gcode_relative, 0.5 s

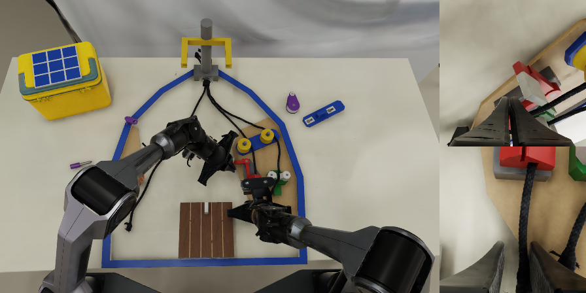R 213 -127 24, 39 0 -92, 2 -100 1, 19. L 319 -60 53, -10 -56 -82, 79 -54 27, 0. Camera 9 14 857, 42 -5 -90, -2 -100 5

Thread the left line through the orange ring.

T1 G91 G1 X3.6 Y-0.7 Z16.2 A-0.3 B-0.3 C0.3 S34.2
T2 G91 G1 X-3.8 Y40.3 Z21.0 A3.0 B-4.6 C-6.5 S15.0
